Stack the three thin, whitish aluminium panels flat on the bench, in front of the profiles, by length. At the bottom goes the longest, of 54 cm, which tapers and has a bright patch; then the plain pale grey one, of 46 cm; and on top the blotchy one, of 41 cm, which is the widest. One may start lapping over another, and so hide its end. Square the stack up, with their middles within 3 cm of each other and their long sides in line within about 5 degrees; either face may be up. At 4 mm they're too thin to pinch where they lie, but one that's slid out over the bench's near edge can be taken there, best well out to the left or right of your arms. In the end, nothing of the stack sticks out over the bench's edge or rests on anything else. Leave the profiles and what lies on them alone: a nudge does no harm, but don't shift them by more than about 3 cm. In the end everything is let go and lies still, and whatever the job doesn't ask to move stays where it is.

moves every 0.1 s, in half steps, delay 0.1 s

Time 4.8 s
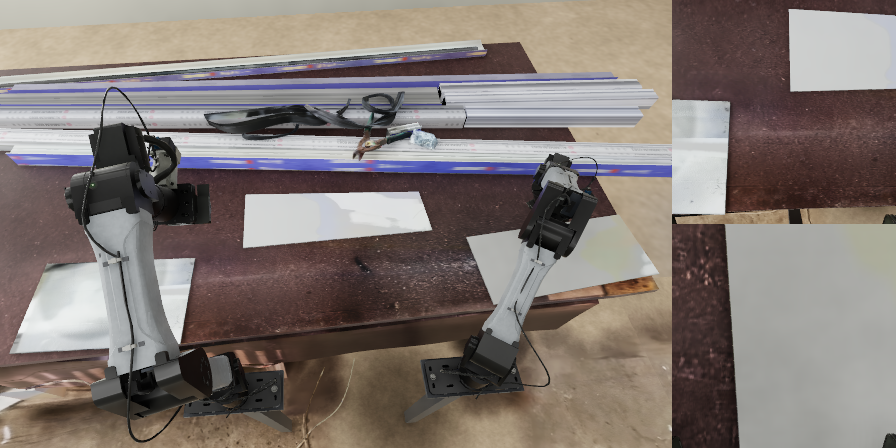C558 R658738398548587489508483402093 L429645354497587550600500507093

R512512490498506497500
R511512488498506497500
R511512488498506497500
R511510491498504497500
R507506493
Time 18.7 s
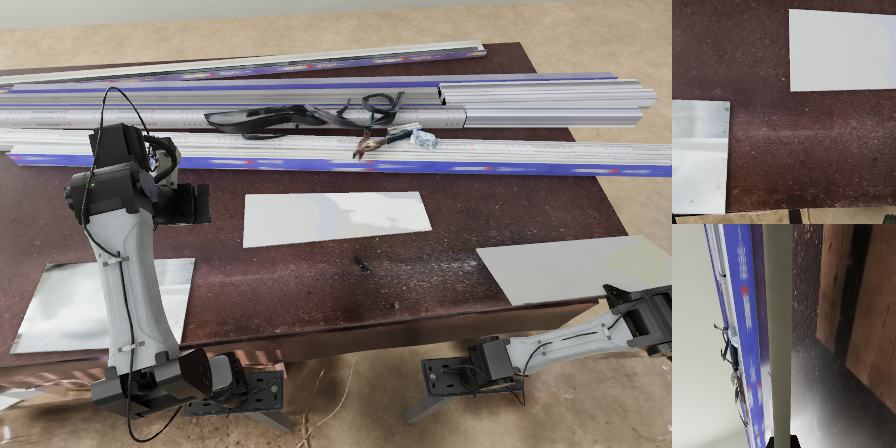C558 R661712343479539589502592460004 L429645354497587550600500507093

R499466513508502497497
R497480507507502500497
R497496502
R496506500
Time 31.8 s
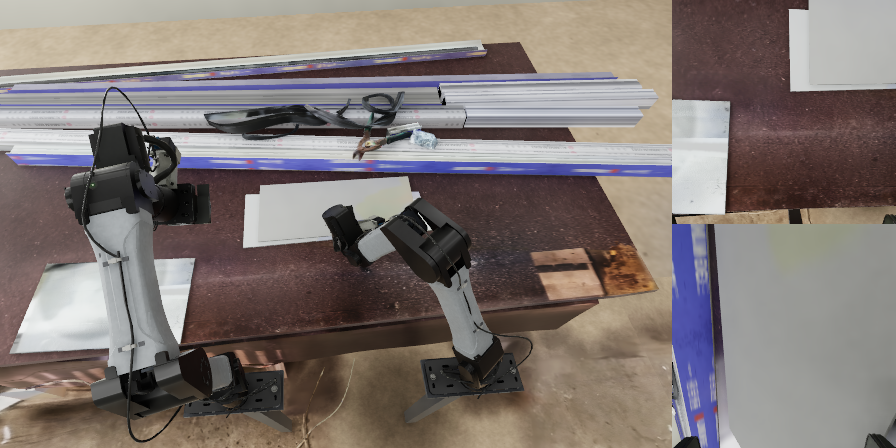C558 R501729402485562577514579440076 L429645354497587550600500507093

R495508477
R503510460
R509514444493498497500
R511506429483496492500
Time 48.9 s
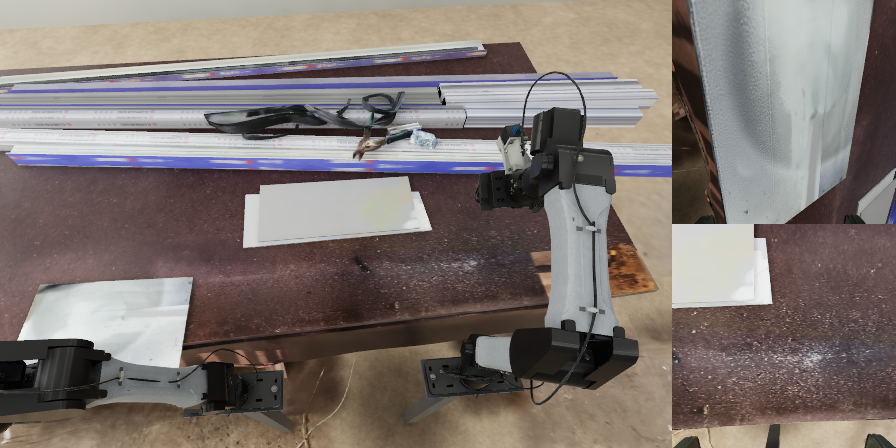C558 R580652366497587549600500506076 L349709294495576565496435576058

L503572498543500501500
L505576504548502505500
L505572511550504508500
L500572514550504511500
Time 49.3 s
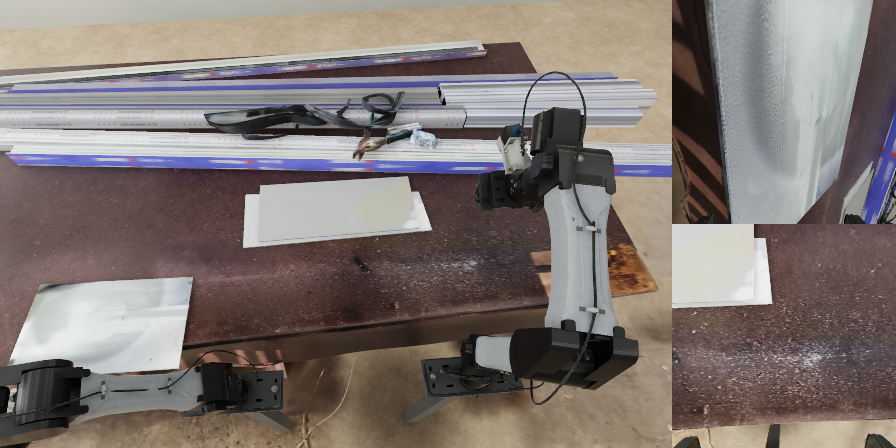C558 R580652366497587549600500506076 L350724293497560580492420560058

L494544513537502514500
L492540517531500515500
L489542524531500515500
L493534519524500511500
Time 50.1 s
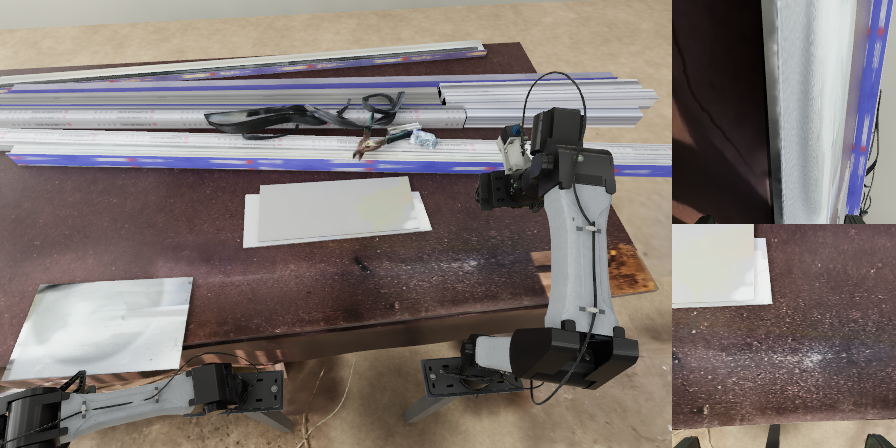C558 R580652366497587549600500506076 L348740299492539592502408539058

L512486566507500488500
L506472534505498490500
L500450514504496495485
L498434511502498499485
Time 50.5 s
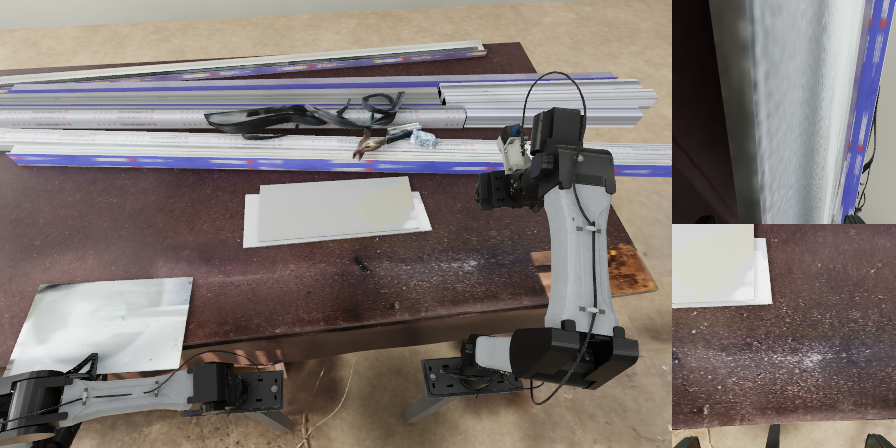C558 R580652366497587549600500506076 L350741307495537593497407537051

L499424513503498501479
L500422512501498502485
L503422512502498499478
L503418512502500499485
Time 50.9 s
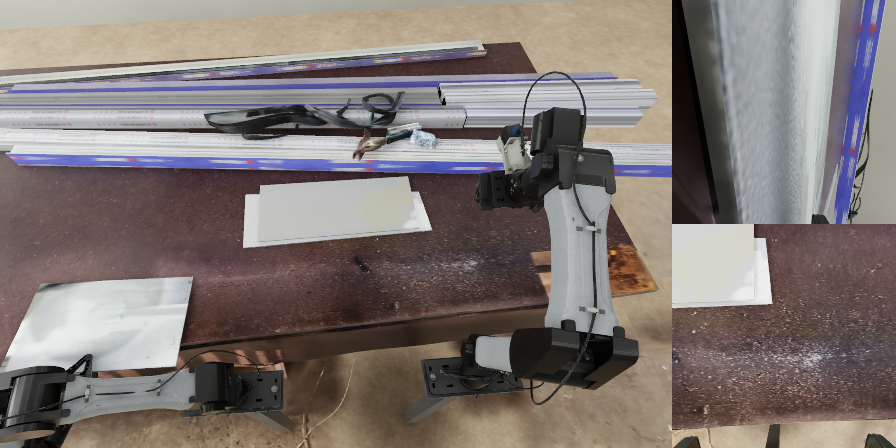C558 R580652366497587549600500506076 L349733307494538592498407538022

L503418515503500501478
L504420517501500502485
L507440515500500500494
L514472510495504496500
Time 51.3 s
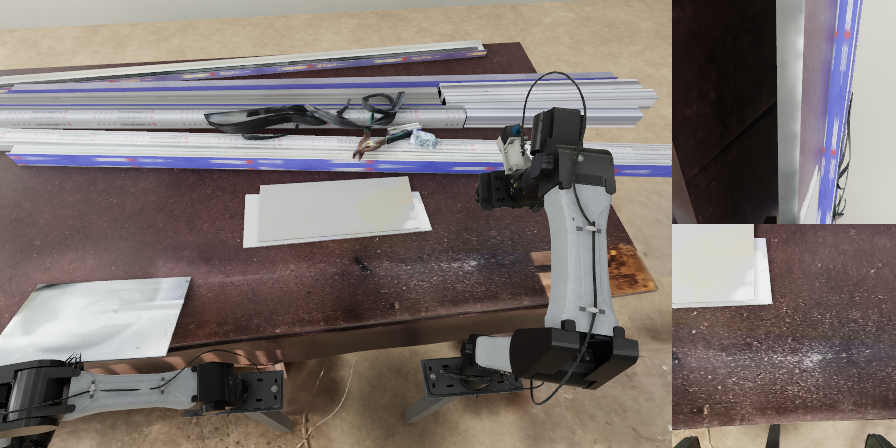C558 R580652366497587549600500506076 L347722308491534593499406535004

L515450516495504496500
L513416525496504498500
L511384531
L508364538
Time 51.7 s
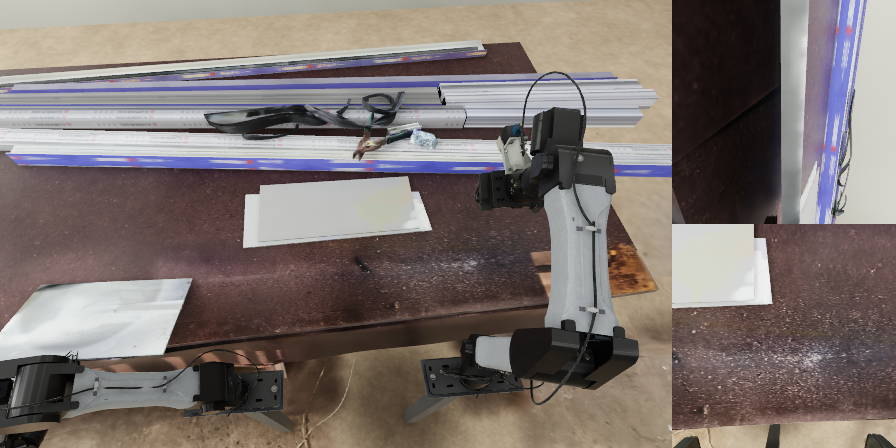C558 R580652366497587549600500506076 L348717308495540592497408540004

L504390533507498503497
L502424525508498502497
L503452519510498501497
L505460518510498501497
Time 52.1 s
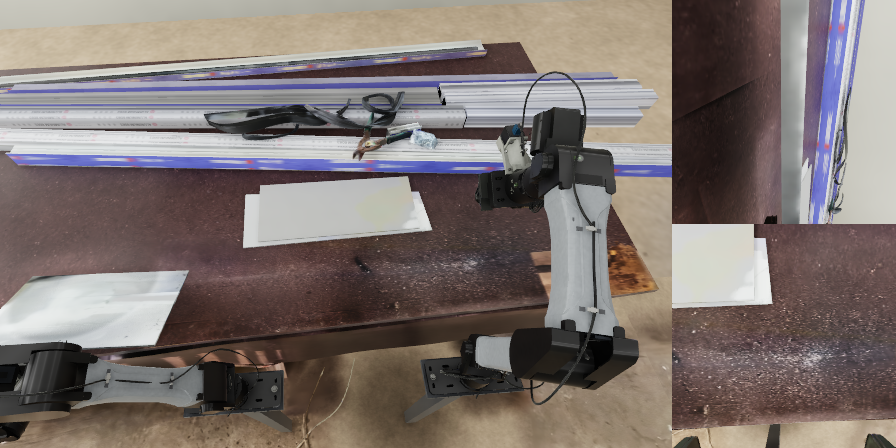C558 R580652366497587549600500506076 L348708310495542591497409542004

L503458519511498502497
L503458519512500504497
L502460518512500504497
L501468513512500504497
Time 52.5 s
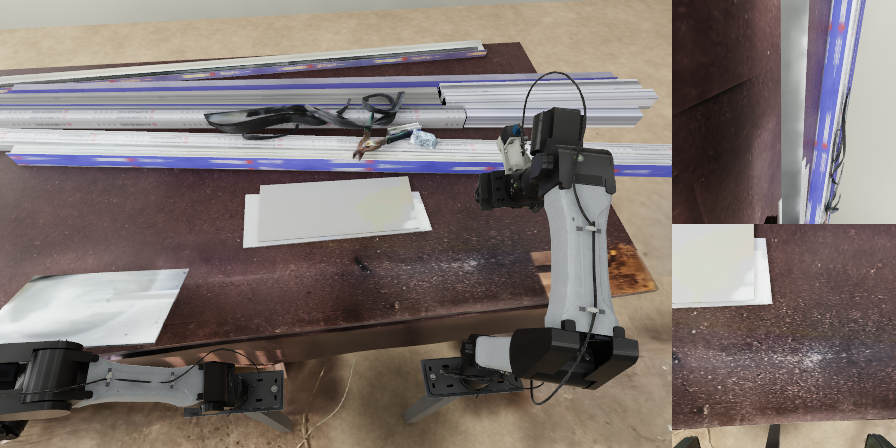C558 R580652366497587549600500506076 L348706312495540591497409540004

L500478507509498503497
L500490504
hold
hold
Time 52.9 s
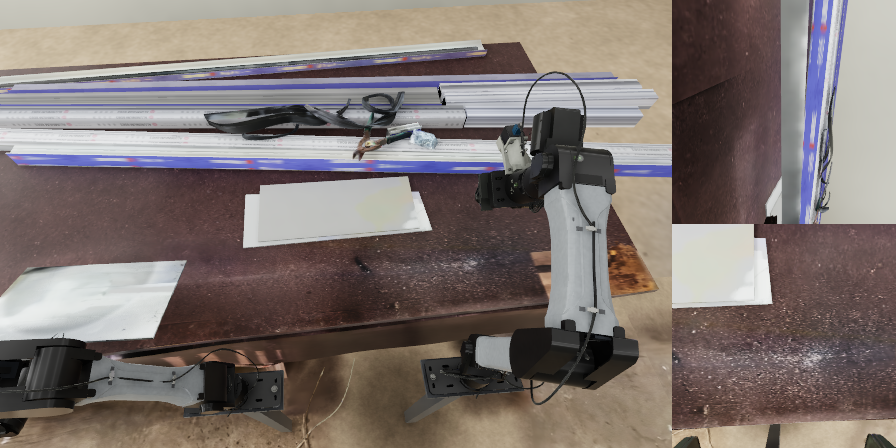C558 R580652366497587549600500506076 L349703313494536593497407536004

hold
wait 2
L526498514496500500497
L552494529493500500497
L573486539492500495497
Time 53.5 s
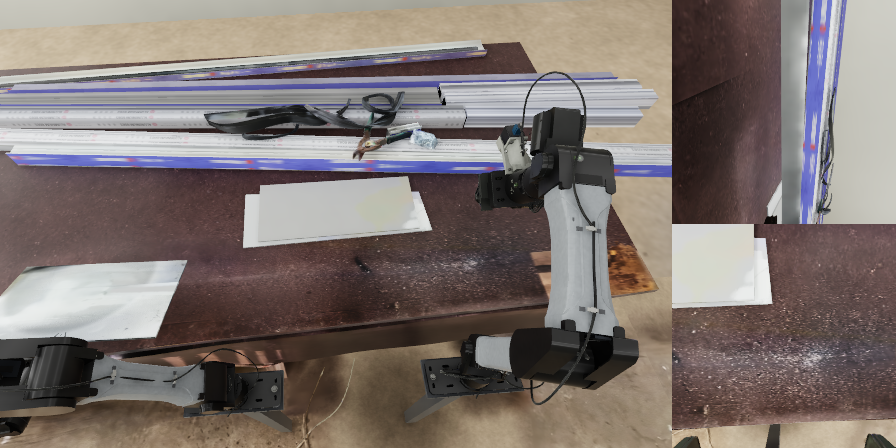C558 R580652366497587549600500506076 L352703315493537593500407537004

L551488527493500493497
L551494524492498491497
L555502526490496492497
L572500534489496490497
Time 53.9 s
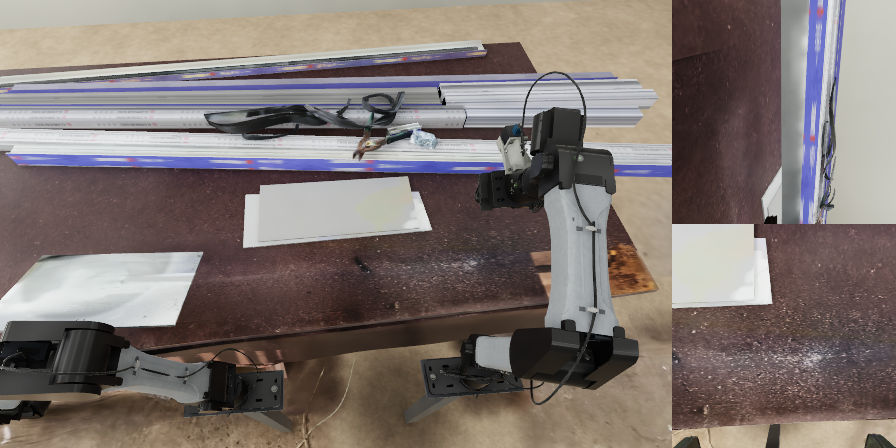C558 R580652366497587549600500506076 L362699321493539592501408539004

L551500524491496489497
L550500522491496487497
L552504526489494490497
L567502533487496491497
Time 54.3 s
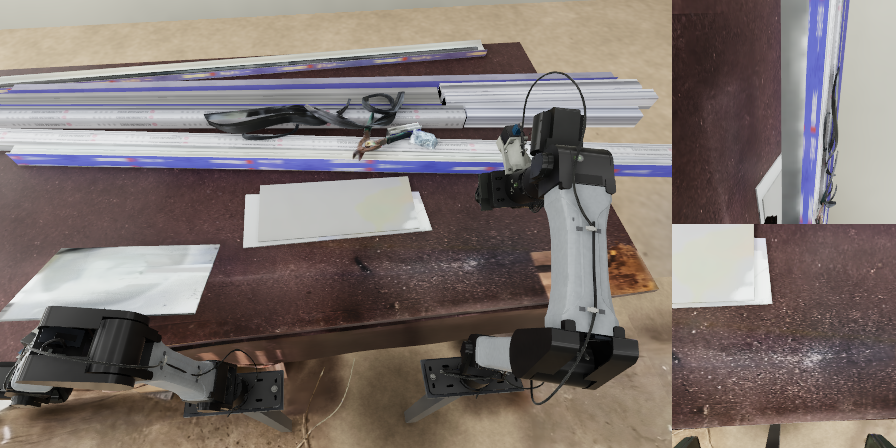C558 R580652366497587549600500506076 L373697326493541591501409542004

L547502522491494489497
L545504521490492488497
L548508524486492490497
L564504533486494490497
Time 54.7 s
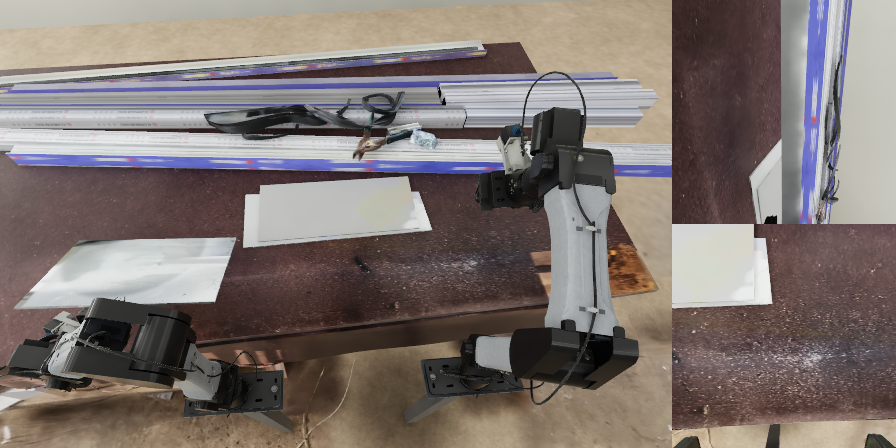C558 R580652366497587549600500506076 L383695332494544590501410544004

L540506522489492490497
L536508519489490490497
L541510523485488491497
L557506530483488492497
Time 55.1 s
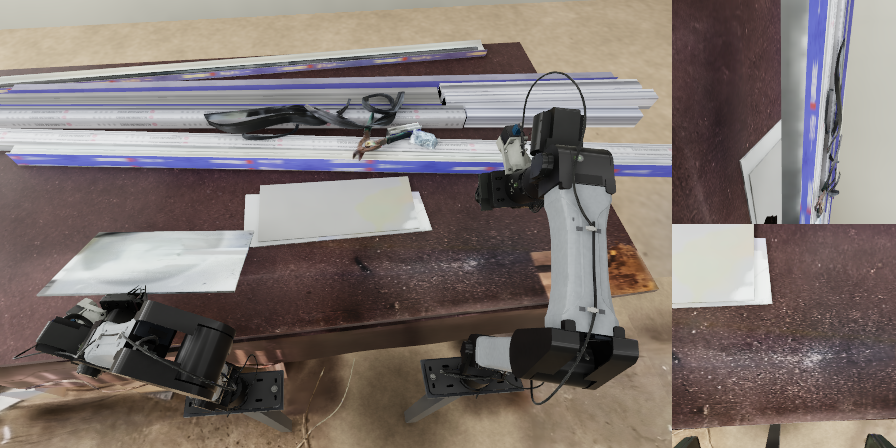C558 R580652366497587549600500506076 L394693338496546589500411546004

L532508520486488493497
L526510519486484493497
L528514522485482495497
L546510530485484495497
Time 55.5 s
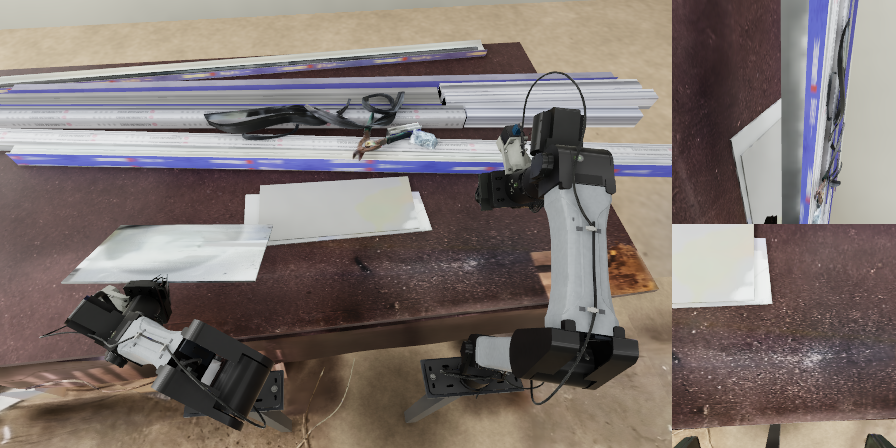C558 R580652366497587549600500506076 L406692344499548588500412548004

L520508520488482496497
L515510519486478497497
L518512524486476500497
L532508532487476501497
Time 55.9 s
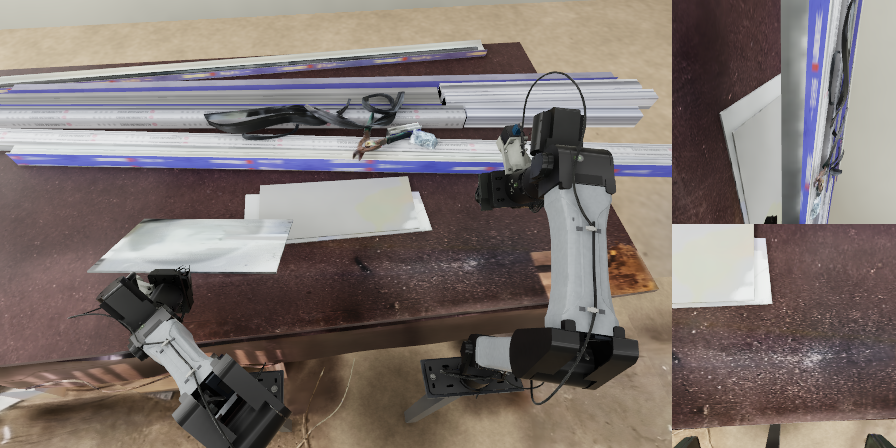C558 R580652366497587549600500506076 L418691349503550587499413550004

L507506522489474502497
L501508523491470504497
L505508530490468506497
L522504538491470508497
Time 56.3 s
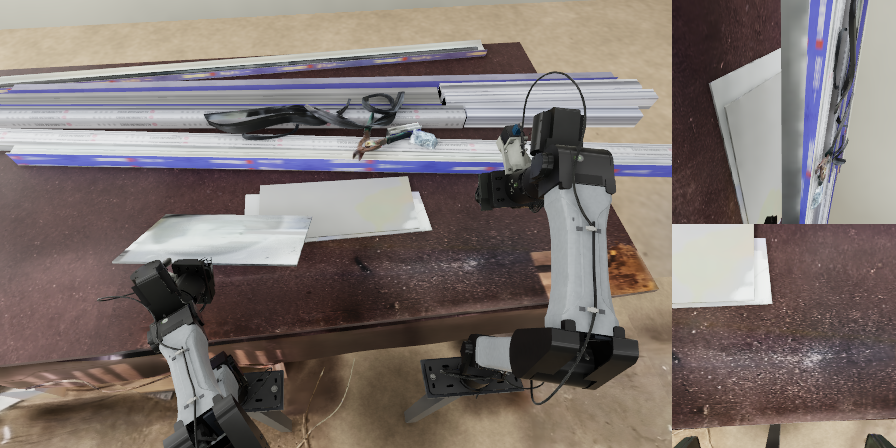C558 R580652366497587549600500506076 L429692354506552585499414552004

L496502527493468507497
L488500529495464508497
L495500537496464512497
L513498546498466511497
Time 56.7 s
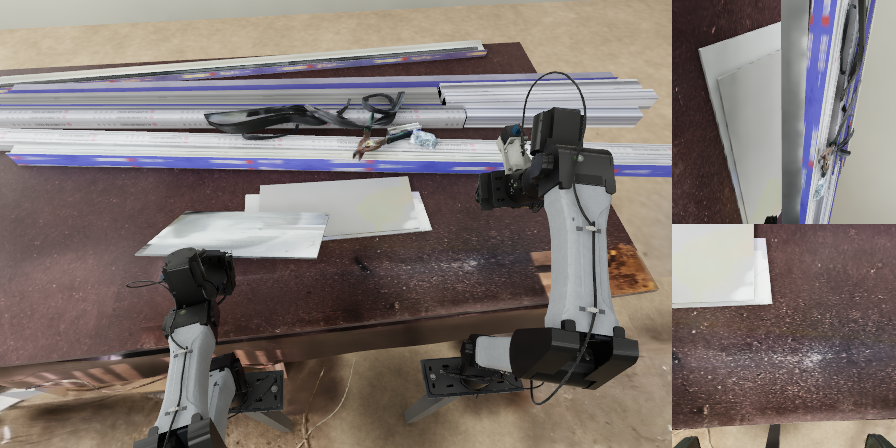C558 R580652366497587549600500506076 L440692358507554584498416554004

L495494537498466511497
L488484544503462512497
L492474555509462513497
L512466566511466514497
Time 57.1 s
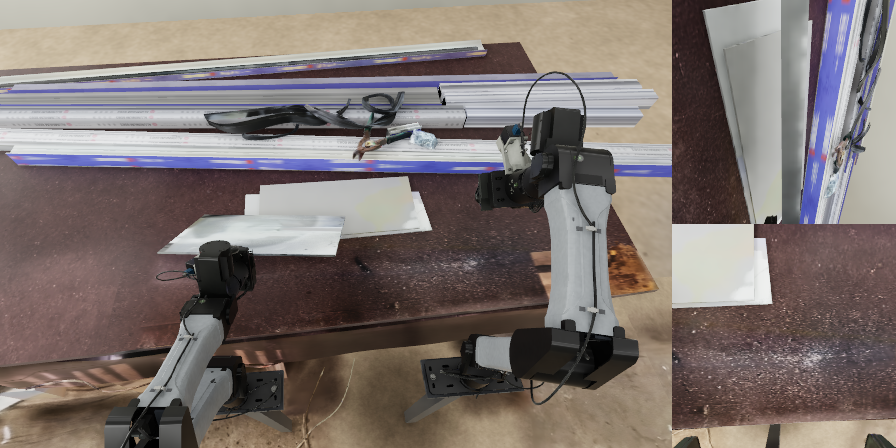C558 R580652366497587549600500506076 L450697361507558581498419558004

L495460555513466513497
L494456561516464514497
L502458565519462514497
L520460575518466512497
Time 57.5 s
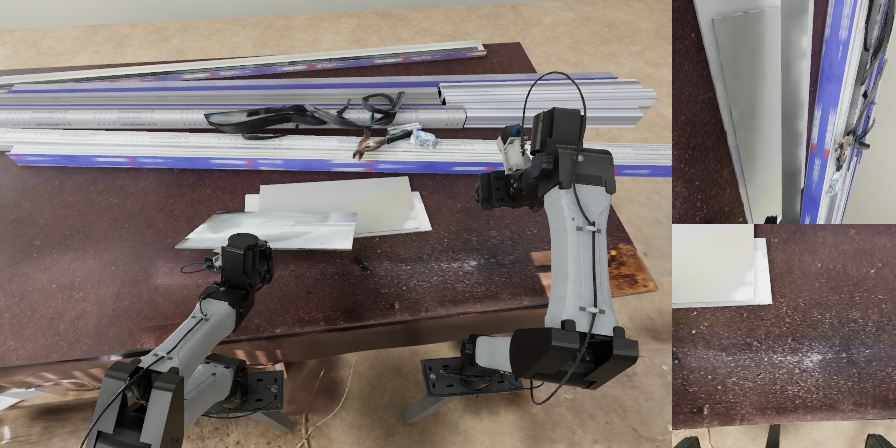C558 R580652366497587549600500506076 L459698366506558581498419558004

L501460561518466512497
L500460562518466512497
L508462568520464513497
L525462576522466512497
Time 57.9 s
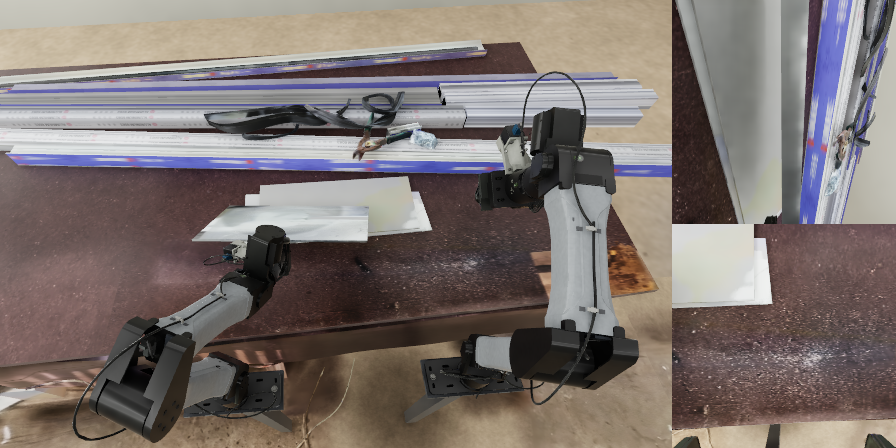C558 R580652366497587549600500506076 L468698372505558581498419558004

L508462564521468510497
L505462563521466510497
L511464569522466512497
L530466576522468512497
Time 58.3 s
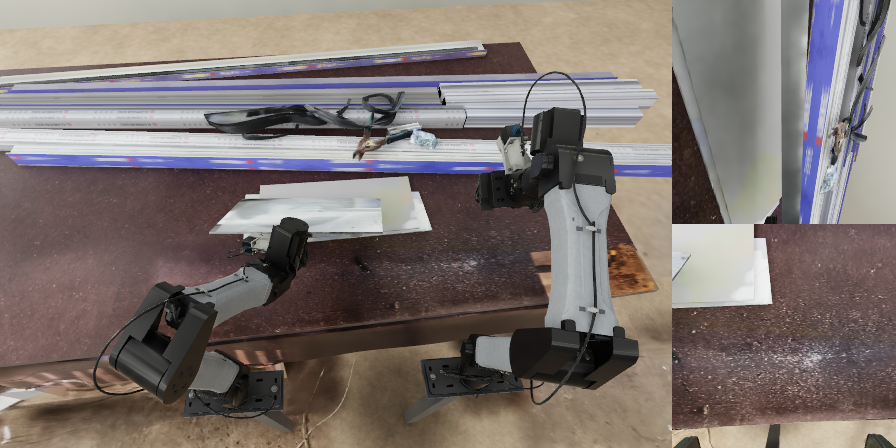C558 R580652366497587549600500506076 L478699377504556583498417556004

L512464563521470510497
L512464563521468510497
L517466567524466511497
L531470575524468511497
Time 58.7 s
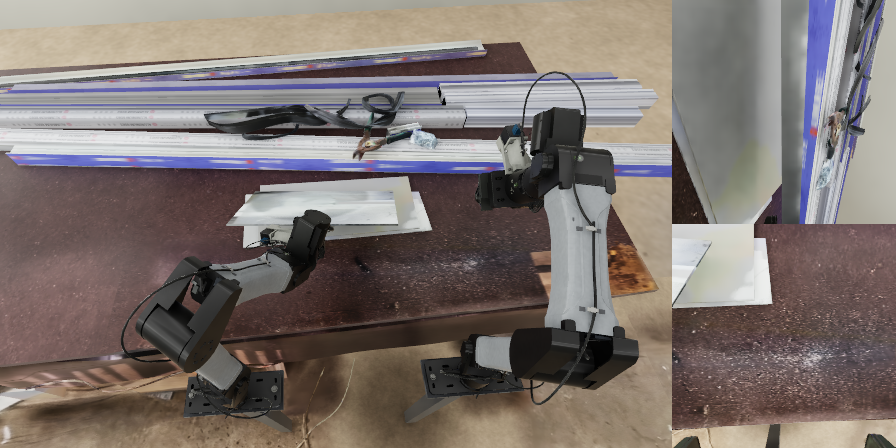C558 R580652366497587549600500506076 L488699383504555584498416555004

L513470561522468512497
L511472562524468511497
L513476565524466511497
L522480567524468511497
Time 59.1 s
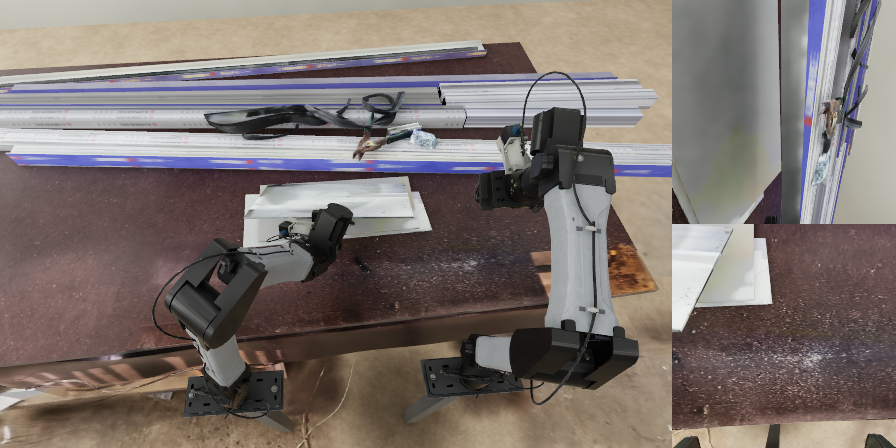C558 R580652366497587549600500506076 L497700389503553585497415553004

L512478556521470510497
L491488546521470510497
L475494540521468510497
L468504535519468511497
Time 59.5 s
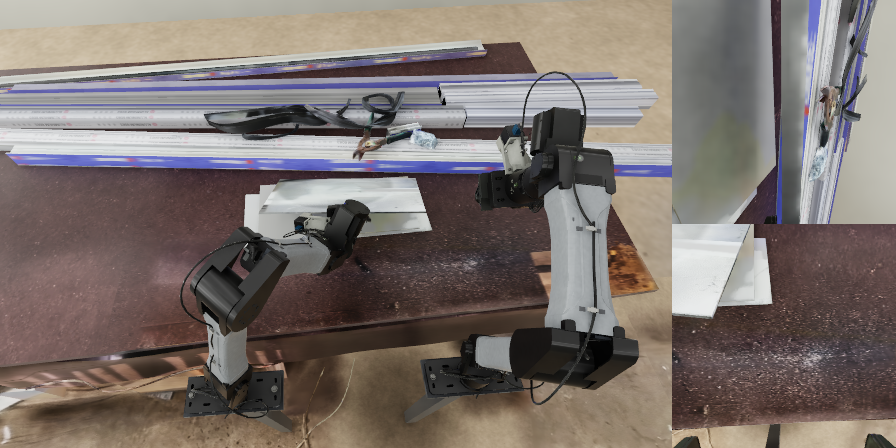C558 R580652366497587549600500506076 L504702393504551586497414551004

L468504532518468512497
L469498529518470510497
L469494529518472510497
L469492529518472510497
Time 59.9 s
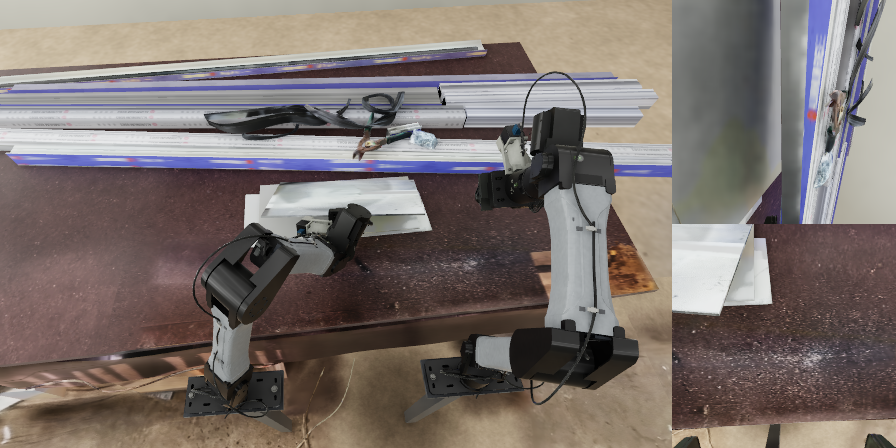C558 R580652366497587549600500506076 L504706394503550586496414550004

L468496528518472512497
L467502526516472514497
L466496524516472514497
L463488524516472514497
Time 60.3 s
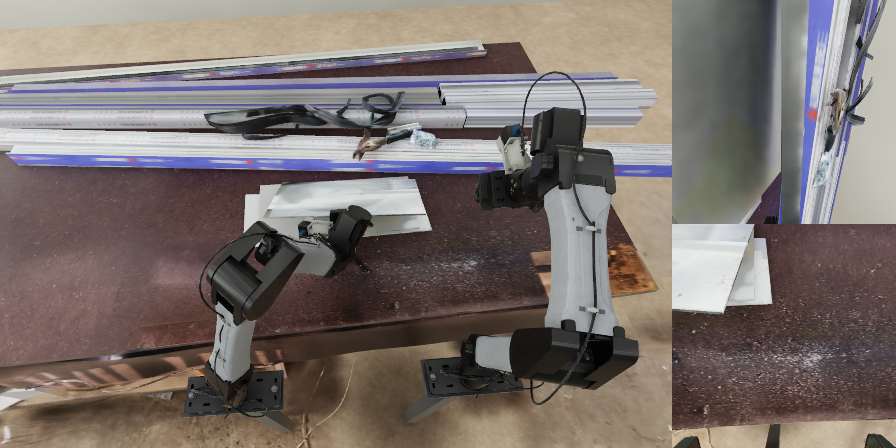C558 R580652366497587549600500506076 L505708394503550587496413550004

L463486524515472512497
L463486524515472512497
L463486524515472512497
L463486524515472512497
L464484521515472512497
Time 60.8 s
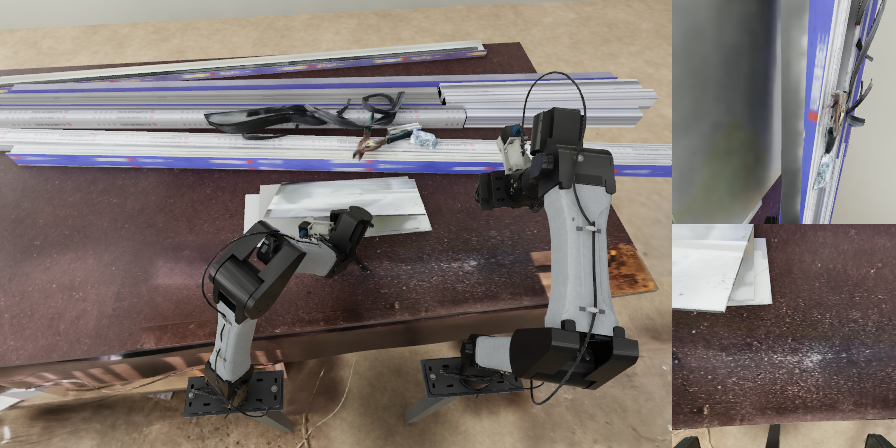C558 R580652366497587549600500506076 L505709395501549587496413549004

L466480517514474510497
L468478513513478509497
L472480508510482508497
L475488506507486507497
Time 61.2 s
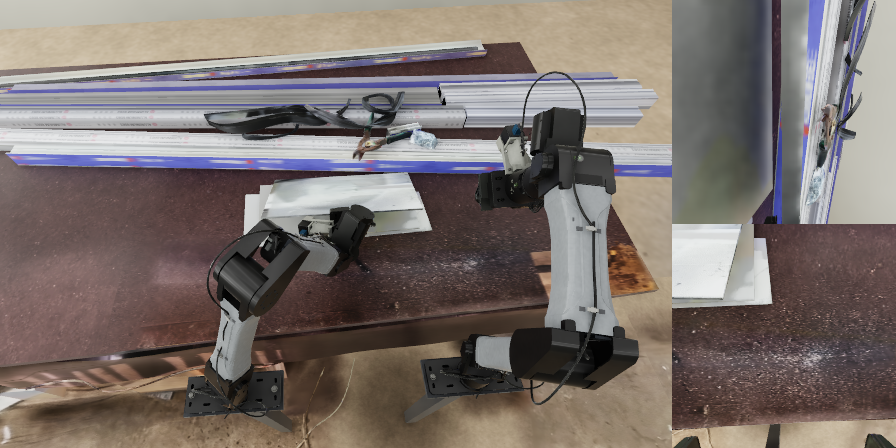C558 R580652366497587549600500506076 L503707397495546589495411545004

L481492503504490507497
L487496501502492503497
L493498500
hold
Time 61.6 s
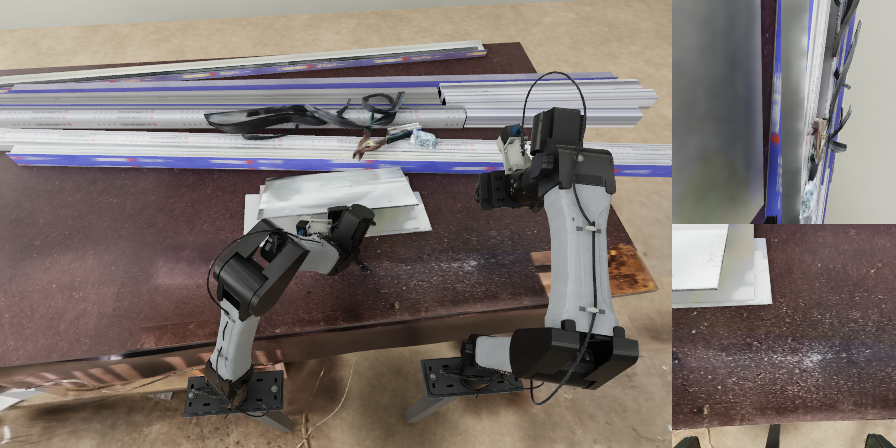C558 R580652366497587549600500506076 L501706398490543590495410543004

hold
hold
hold
hold
hold
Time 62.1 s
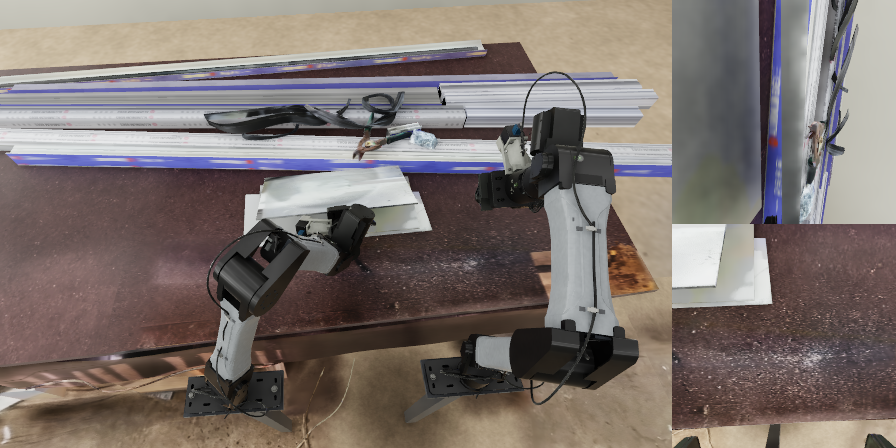C558 R580652366497587549600500506076 L500706397489543589494410543004

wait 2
L502514499
L503522501500504500497
L503530501
L501524497
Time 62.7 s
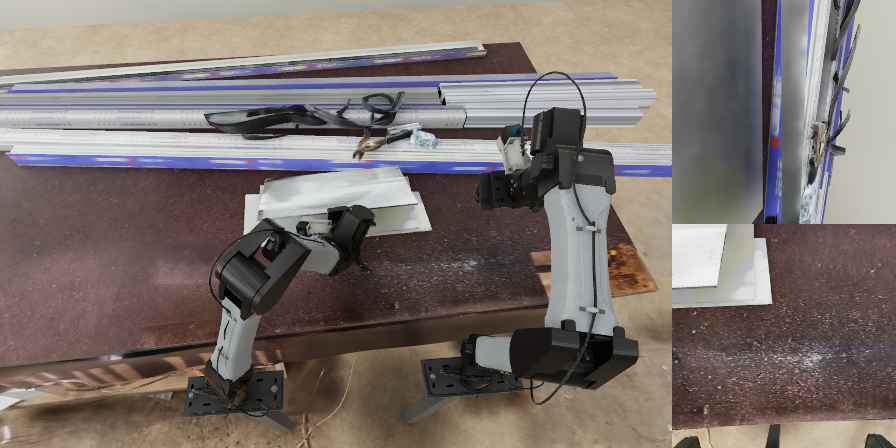C558 R580652366497587549600500506076 L501708398490543590494410542004

L497526495
L497524495
L496530493498504504497
L496534493496504505497
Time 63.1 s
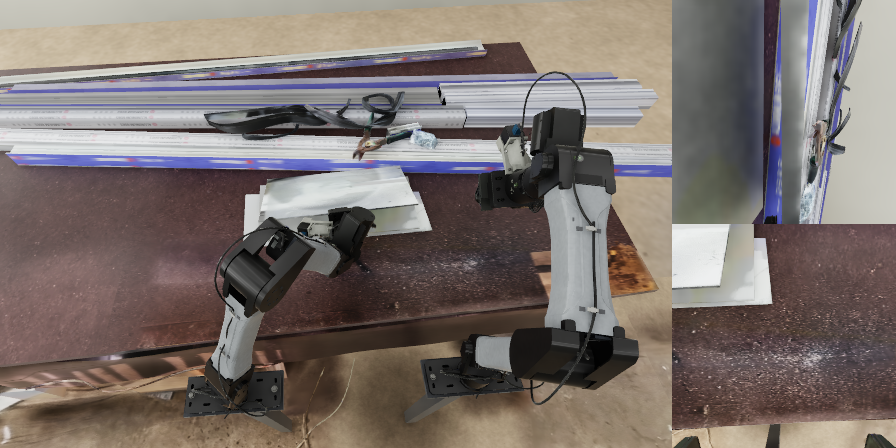C558 R580652366497587549600500506076 L501710398490542590493409541004

L495536492496504505497
L494530490496504505497
L494522490496504505497
L492518491496504505497
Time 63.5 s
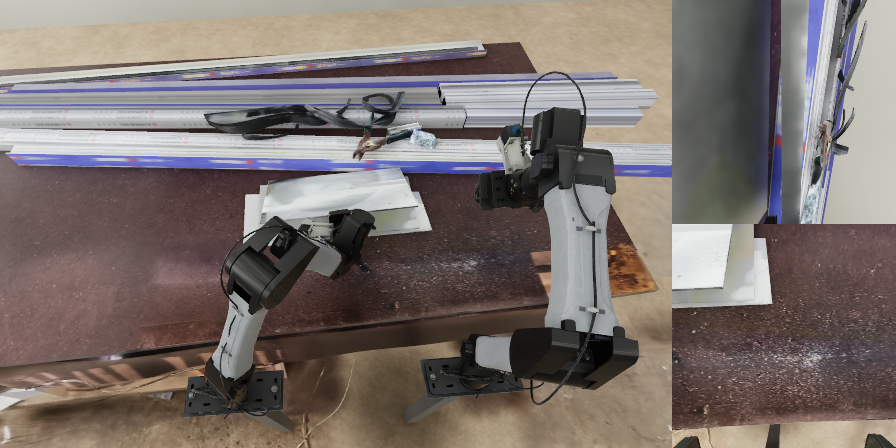C558 R580652366497587549600500506076 L502712399490542590493409541004

L492518491496504505497
L492518491496504505497
L491518489495504503497
L491518489495502503497
L493514493
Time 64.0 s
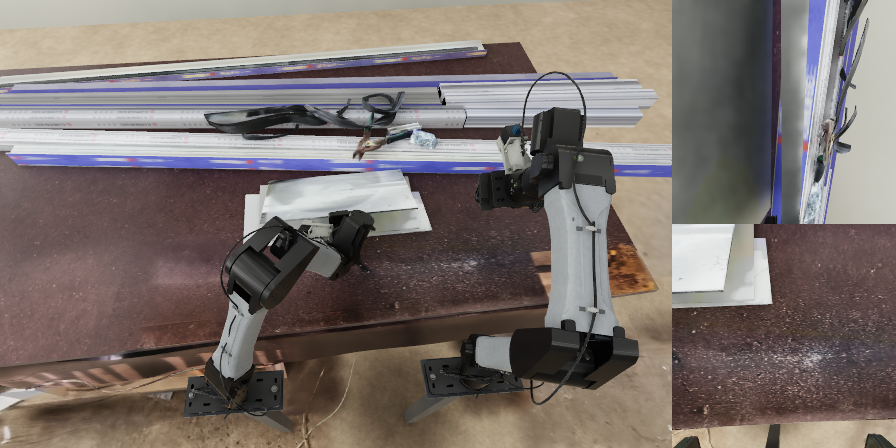C558 R580652366497587549600500506076 L501713398491543590495410543004

L496506498
hold
hold
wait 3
L500500500500500500540
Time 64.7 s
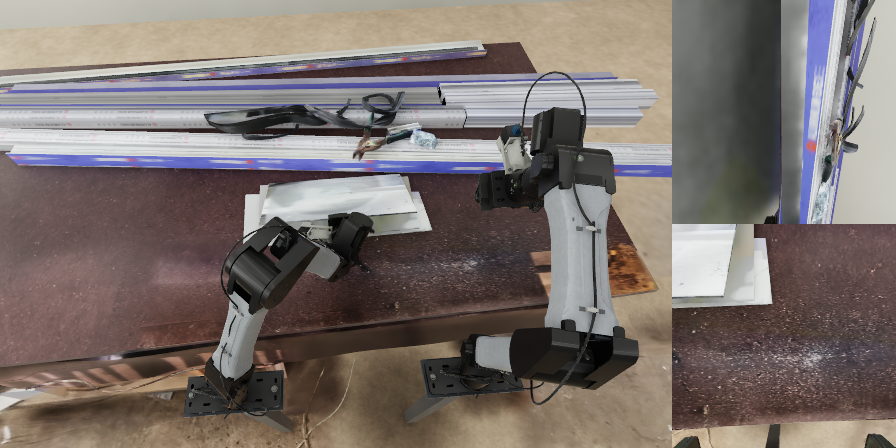C558 R580652366497587549600500506076 L501714397491544590496410543004

L500500500500500500540
L499502498498500501540
L499504498498500501533
L499502498498500501524
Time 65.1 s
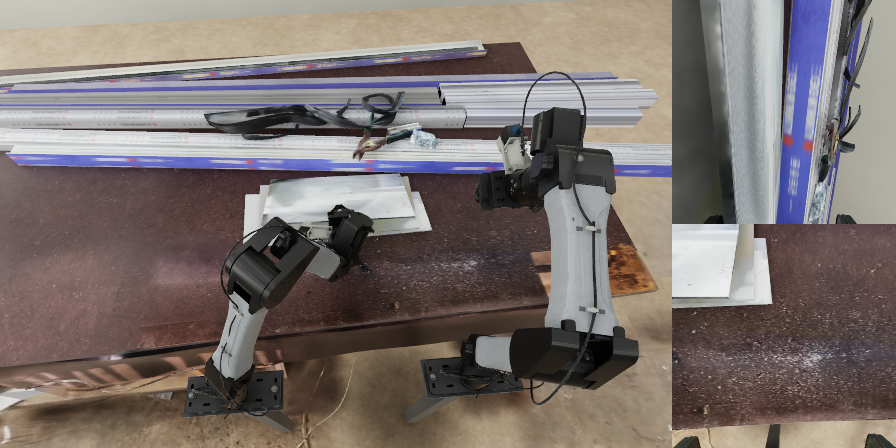C558 R580652366497587549600500506076 L501713397491543590495410542067

L502502499498502501508
hold
hold
hold
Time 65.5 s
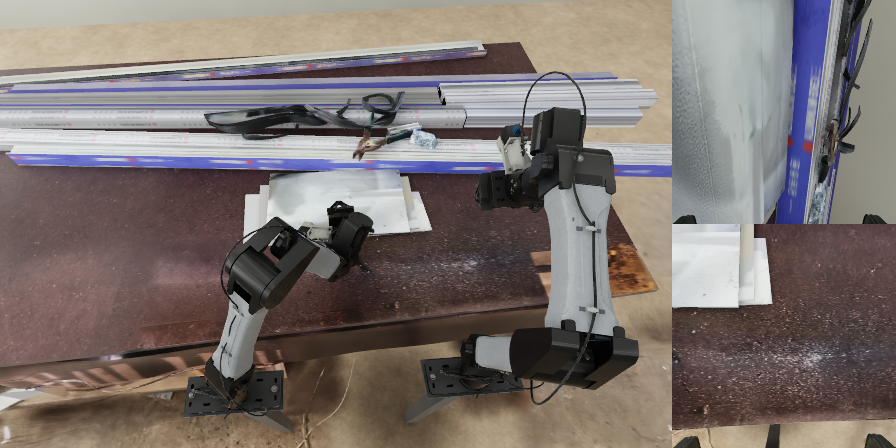C558 R580652366497587549600500506076 L501713397491543590495410542075

L502514496492504503500
L506526494486508504500
L509532496483510504500
L514532500484512501500
L515532505483512499500
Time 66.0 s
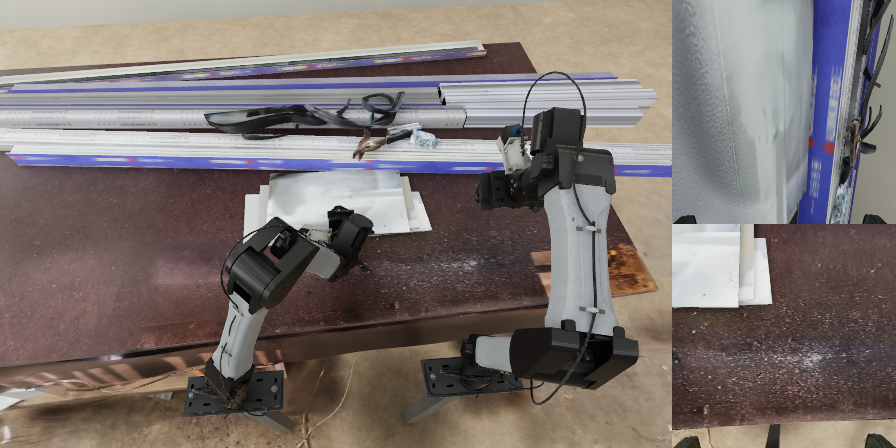C558 R580652366497587549600500506076 L501718395492550586500413550075

L513536506483512499500
L512540504481512500500
L512544504479514501500
L513542506481512500500
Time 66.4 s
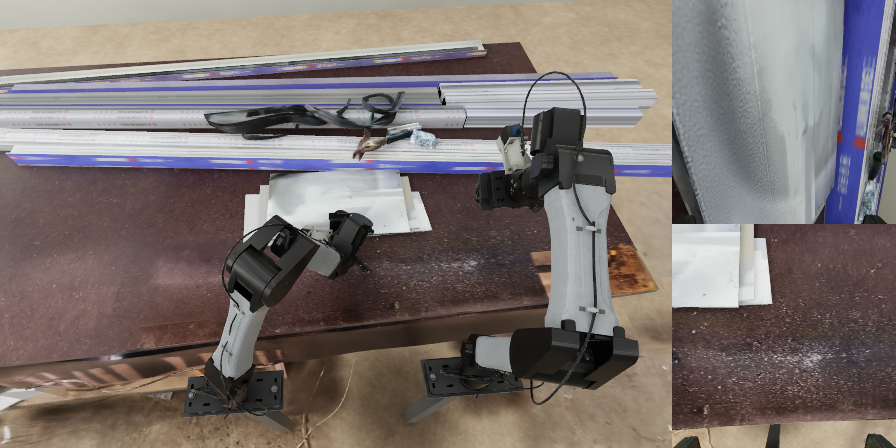C558 R580652366497587549600500506076 L502723394495558581505419558075

L513540509483510499500
L512526492489506498500
L510512479495504496500
L509510463
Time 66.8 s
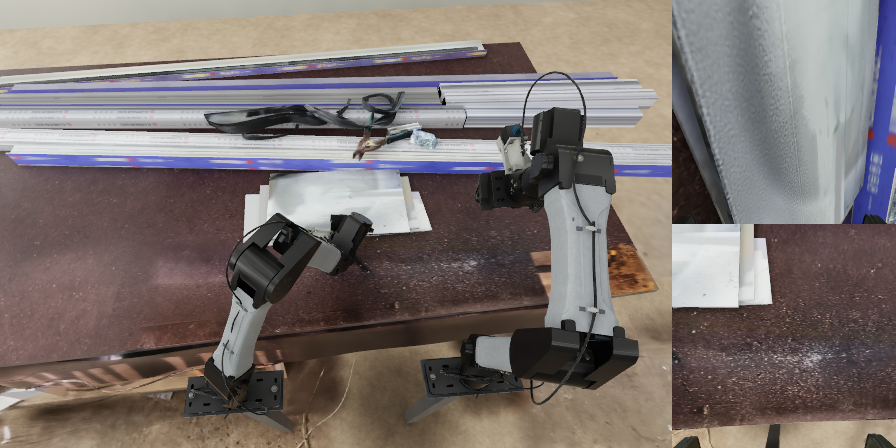C558 R580652366497587549600500506076 L502727394497563577508423563075

L504514447494502499500
L513506428483512504500
L515494419475518506500
L516484447484514501500
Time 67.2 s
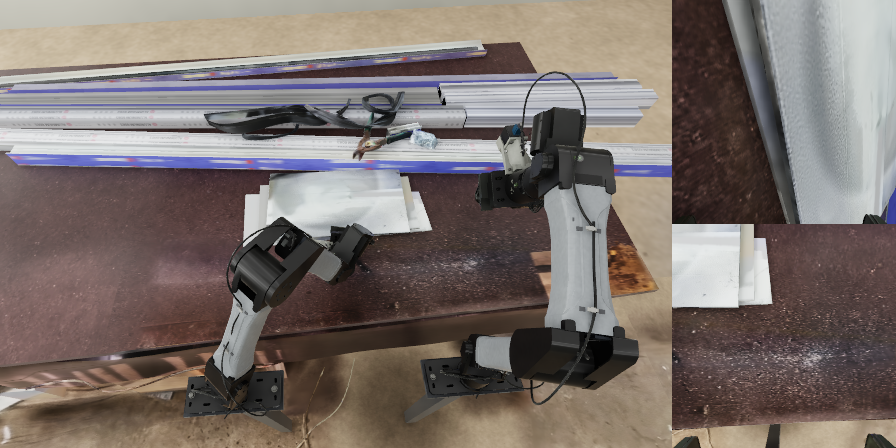C558 R580652366497587549600500506076 L501732383496571570516431571075

L516450466480512499500
L507428467471510502500
L520384483472508494500
L539350508482506483500
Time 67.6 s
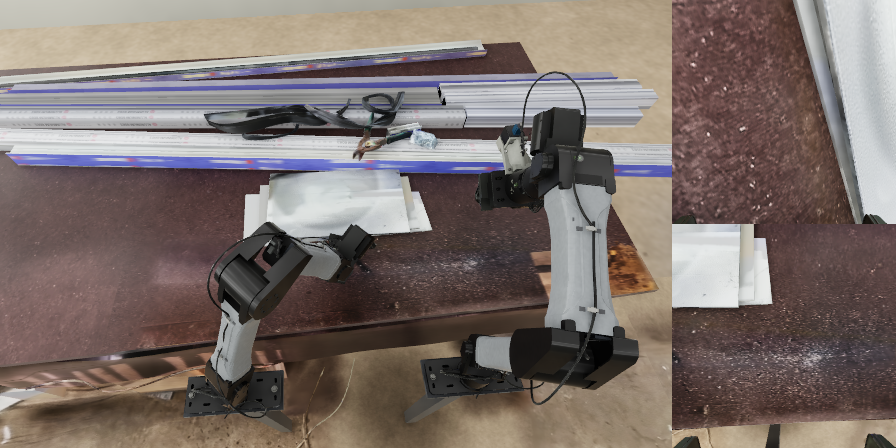C558 R580652366497587549600500506076 L499726374493584554525449582075

L548340526490504478500
L547342539497502476500
L537390536502500477500
L525436524505500482500
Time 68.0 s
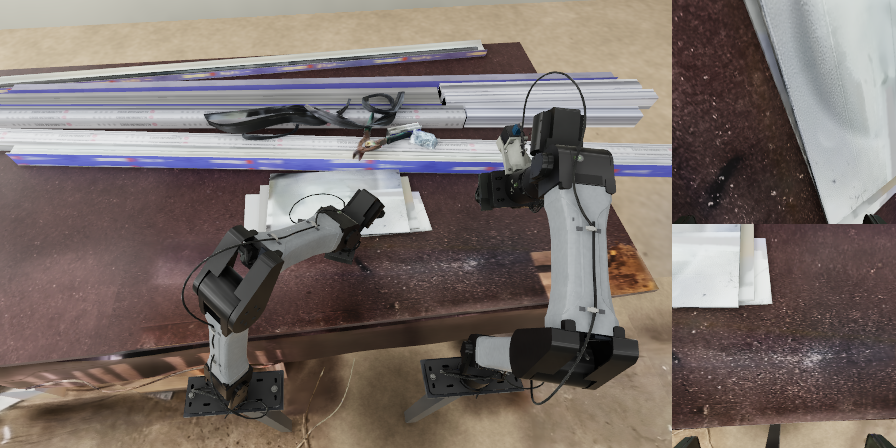C558 R580652366497587549600500506076 L505703377499587550523452584075

L512474507501500490500
L505484504500500493500
L506482506503500493500
L505482508503500493500
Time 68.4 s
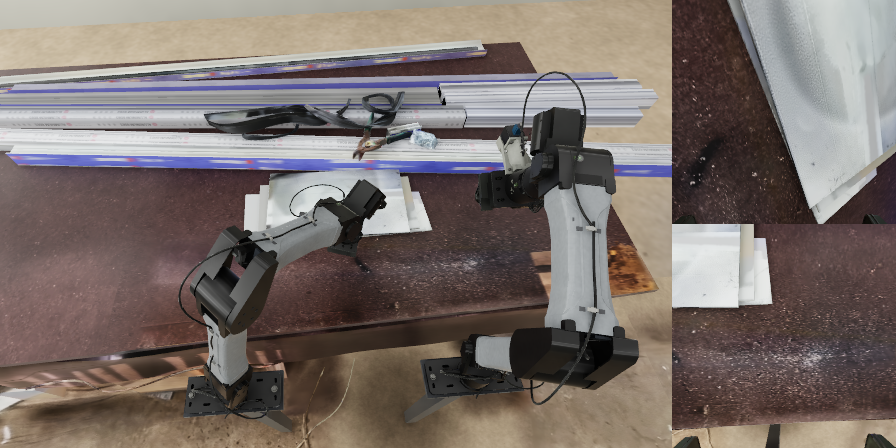C558 R580652366497587549600500506076 L506702377501587549523452585075

L505482508503498493500
L505482508504498495500
L503486505
L501490502
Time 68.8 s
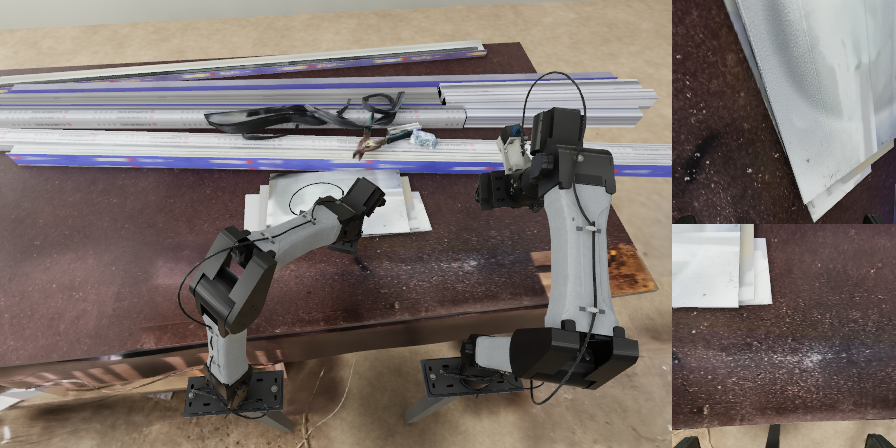C558 R580652366497587549600500506076 L507701378503586550522451584075

L501496502
hold
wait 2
L491514527497502499500
L483526551494502499500
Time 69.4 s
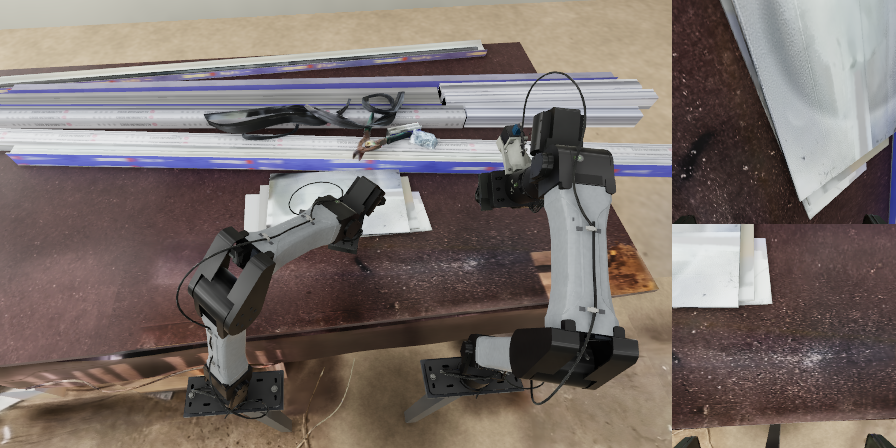C558 R580652366497587549600500506076 L506700379504586551521450584075

L476540570492504498500
L475564568486508504500
L479576563483512504500
L483572563483512504500
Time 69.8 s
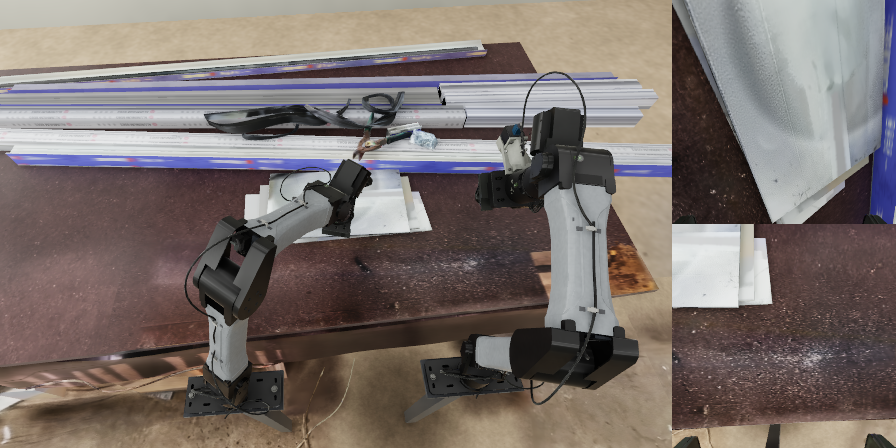C558 R580652366497587549600500506076 L501702392505587549518451585075

L483568566485512503500
L483568566485512503500
L480572561483512504500
L478576559482512502500
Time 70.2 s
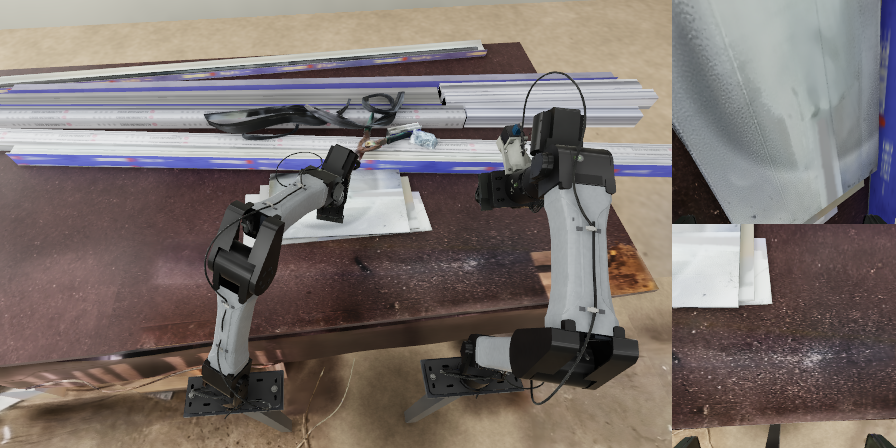C558 R580652366497587549600500506076 L498708406507588546518453586075

L478576559482512502500
L478576559484512501500
L479580556484512501500
L480588553484512501500
